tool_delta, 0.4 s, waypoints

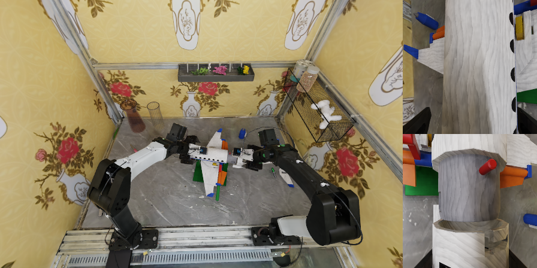R 215 704 424, -37 85 38, 17 -33 93, 68. L -26 703 471, 59 73 34, -14 51 -85, 92. Camera 849, 0 77 64, 100 0 0

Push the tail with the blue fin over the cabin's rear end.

R500500501499500501485 L497506504498499501462
